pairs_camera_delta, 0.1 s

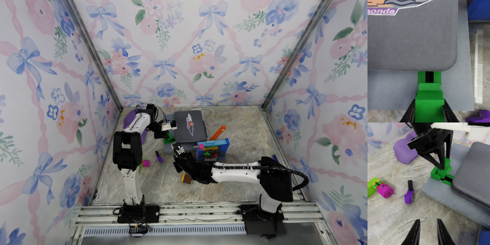R -38 176 816, -49 -22 84, 81 -47 35, 23. L -102 79 952, 53 46 71, 10 80 -59, 30. Camera 900, 0 -62 -78

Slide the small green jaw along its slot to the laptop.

R: position x=+0 y=+0 z=+0 grip=-1 | L: position x=+0 y=+1 z=+2 rotation rx=-0.1 ry=+0.2 rz=+0.2 grip=-13
